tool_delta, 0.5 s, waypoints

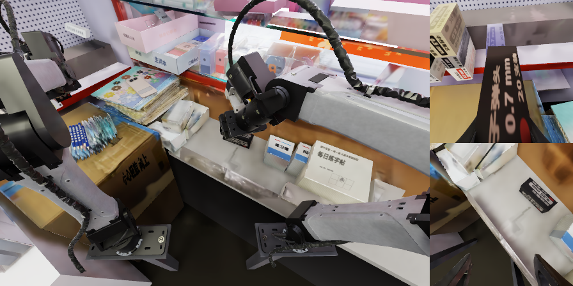R 60 354 356, -24 83 50, 93 6 36, 69. L -527 319 504, -73 49 48, 56 4 82, 41. Camera 624, 1 76 65, 100 -1 0

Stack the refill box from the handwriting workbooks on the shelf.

R501507506494501497501 L526491502503508494485
